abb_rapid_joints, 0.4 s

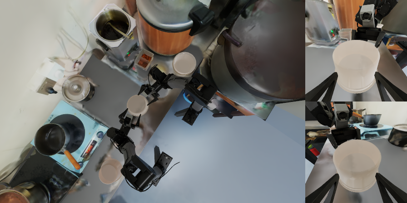R joints -5 100 42 -3 -68 -60, 327 -100 82, 27 91 -31, 96 -29 -1, 87. L joints -11 109 42 33 67 33, 334 13 81, 14 -96 -23, -99 -14 -1, 88. Camera 205 -9 1055, 7 -11 -99, -85 -53 0
T_ROB_R: MoveAbsJ [-5.4,100.1,42.2,-3.5,-68.2,-59.6], vmax, fine, tool0;
T_ROB_R: g_MoveTo 86.8;
T_ROB_L: MoveAbsJ [-10.6,109.1,41.9,33.0,67.1,33.3], vmax, fine, tool0;
T_ROB_L: g_MoveTo 87.7;

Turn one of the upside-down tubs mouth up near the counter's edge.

T_ROB_R: MoveAbsJ [-4.4,99.6,42.9,-5.0,-68.0,-59.3], vmax, fine, tool0;
T_ROB_R: g_MoveTo 86.4;
T_ROB_L: MoveAbsJ [-11.7,108.5,43.2,28.6,67.5,34.1], vmax, fine, tool0;
T_ROB_L: g_MoveTo 87.0;
